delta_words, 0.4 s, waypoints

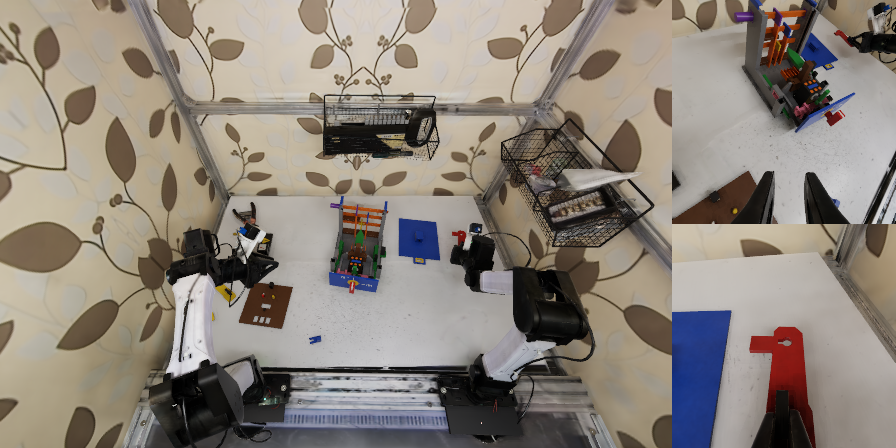R 444 819 556, 21 52 83, 97 -2 -23, 7. L -179 646 390, 70 52 48, 68 -28 -68, 22. Camera 889, -1 78 63, 100 1 0

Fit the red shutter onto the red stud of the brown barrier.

R left 45 up 50 near 3 tipaway 3 ccw 5 tipright 4 close 7 L right 5 up 4 away 8 tipnear 10 ccw 6 open 1
